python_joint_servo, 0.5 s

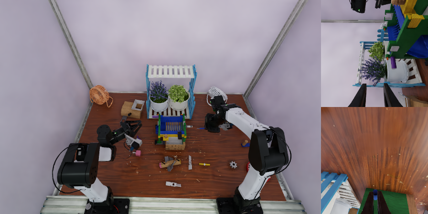R joints 10 104 77 -48 -9 104, 382 -208 84, 22 20 -96, -98 7 -21, 7. L joints 2 93 25 71 58 89, 348 168 181, 55 -84 1, 2 -1 -100, 26. Camera -115 58 882, 64 0 -77, 0 -100 0
right.servo_j([0.171, 1.823, 1.349, -0.838, -0.162, 1.822])
right.gripper.move(0.007)
left.servo_j([0.030, 1.628, 0.432, 1.238, 1.006, 1.554])
left.gripper.move(0.026)

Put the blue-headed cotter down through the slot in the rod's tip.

right.servo_j([0.448, 1.724, 1.474, -0.855, 0.312, 1.426])
right.gripper.move(0.000)
left.servo_j([0.023, 1.553, 0.557, 0.771, 1.078, 1.104])
